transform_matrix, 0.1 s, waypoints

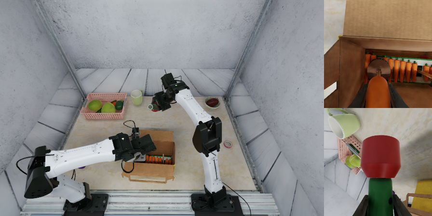R 446 -16 224, 24 58 -78, -71 -44 -55, 35. L 184 64 168, 44 0 -90, 0 -100 0, 29. Camera -145 -56 875, 66 0 -75, 0 -100 1
right matrix: 0.661 -0.711 0.241 0.446 -0.686 -0.441 0.578 -0.016 -0.305 -0.548 -0.779 0.224; gripper: 0.035
left matrix: 0.898 0.004 0.439 0.184 0.003 -1.000 0.003 0.064 0.439 -0.001 -0.898 0.168; gripper: 0.029

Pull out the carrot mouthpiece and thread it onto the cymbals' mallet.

right matrix: 0.660 -0.712 0.238 0.446 -0.687 -0.444 0.576 -0.016 -0.304 -0.544 -0.782 0.224; gripper: 0.028
left matrix: 0.897 0.010 0.443 0.185 0.012 -1.000 -0.002 0.063 0.443 0.007 -0.897 0.162; gripper: 0.024
